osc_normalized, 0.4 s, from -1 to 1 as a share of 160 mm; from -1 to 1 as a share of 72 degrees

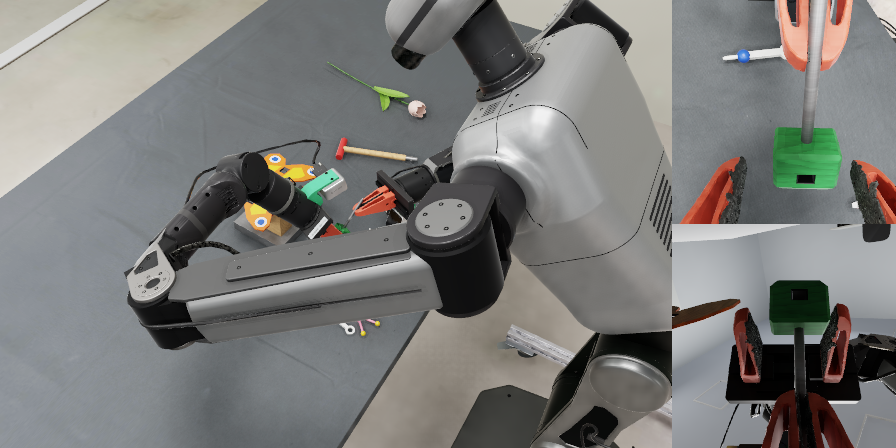R 254 -18 144, 51 86 -6, -85 51 14, 4. L 282 30 117, -40 -48 -78, -85 50 13, 46. Camera -115 694 983, 34 -58 -74, -86 -50 0

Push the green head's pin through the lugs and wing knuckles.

[0.000, 0.000, 0.000, 0.000, 0.000, 0.000, 1.00, -0.005, -0.013, -0.015, 0.000, 0.000, 0.000, 0.07]
